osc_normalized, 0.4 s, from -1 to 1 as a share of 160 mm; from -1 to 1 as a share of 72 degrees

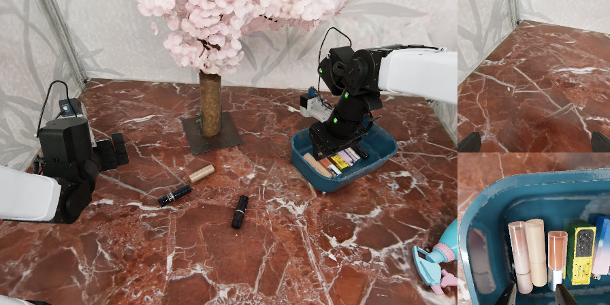R 409 -152 74, 14 5 -99, 50 -86 3, 33. L 378 365 91, 85 33 -41, 36 -93 -1, 96. Camera -29 45 541, 67 3 -74, 7 -100 2

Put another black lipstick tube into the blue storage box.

[-0.522, 0.510, 0.046, 0.001, 0.094, -0.269, 0.18, 0.000, 0.000, 0.000, 0.000, 0.000, 0.000, -1.00]
